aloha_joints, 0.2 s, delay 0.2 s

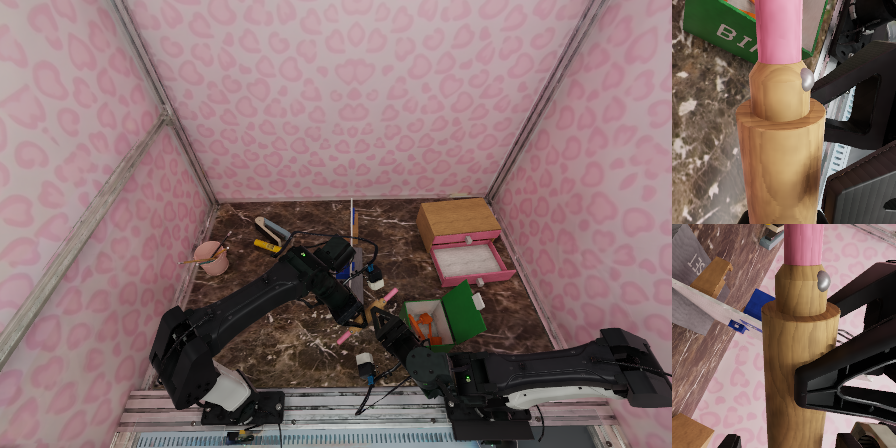R joints 87 59 26 12 55 -96, 155 -37 203, 85 48 -22, -1 44 90, 47. L joints -46 86 73 -60 35 10, 151 9 191, -25 -58 -78, -80 -32 50, 27. Camera -114 59 873, 64 1 -77, -1 -100 -2
[-0.796, 1.507, 1.275, -1.043, 0.618, 0.176, 0.30, 1.511, 1.022, 0.449, 0.212, 0.954, -1.668, 0.52]

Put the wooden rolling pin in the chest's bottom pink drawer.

[-0.796, 1.507, 1.275, -1.043, 0.618, 0.176, 0.18, 1.447, 1.072, 0.446, 0.311, 0.864, -1.702, 0.52]
